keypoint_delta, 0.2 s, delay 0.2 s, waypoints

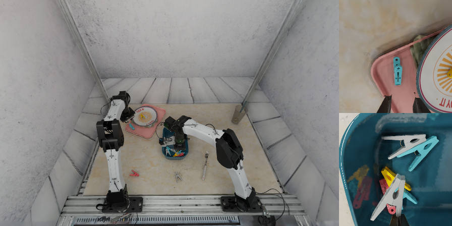R 48 796 423, -3 100 -3, 1 3 100, 4. L -294 783 636, -5 98 19, 71 -10 70, 23. Camera 879, -1 74 67, 100 1 0

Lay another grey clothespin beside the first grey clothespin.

R506459498491499514490498505 L501488498502500504496501497
